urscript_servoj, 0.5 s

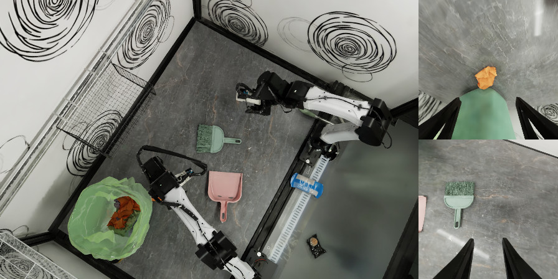R joints 0 75 51 -34 -14 -20, 325 -262 144, 51 24 -82, 42 -91 -1, 46. L joints -20 130 117 -76 -12 95, 434 191 107, 9 19 -98, -91 40 0, 91. Camera 282 127 1224, 10 -17 -98, -86 -51 0
servoj([-0.0002, 1.3045, 0.8952, -0.5967, -0.2460, -0.3557]) # right
rq_move(128) # right
servoj([-0.3428, 2.2625, 2.0494, -1.3296, -0.2129, 1.6508]) # left
rq_move(4) # left

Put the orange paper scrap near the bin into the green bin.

rq_move(127) # right
servoj([-0.3336, 2.3079, 1.9005, -1.1256, -0.3966, 1.7804]) # left
rq_move(1) # left
